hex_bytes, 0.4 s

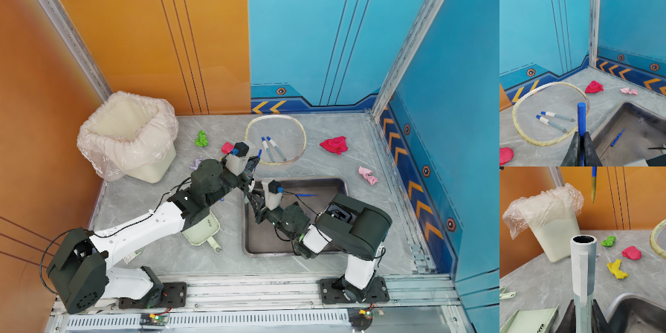R -16 773 399, -71 2 70, 67 30 68, 14. L 2 634 434, 69 18 70, 71 1 -70, 5. Camera 912, -2 84 55, 100 2 0

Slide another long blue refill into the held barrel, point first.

7F87FE7FE800800800FFF80D7E7801800800800FFF
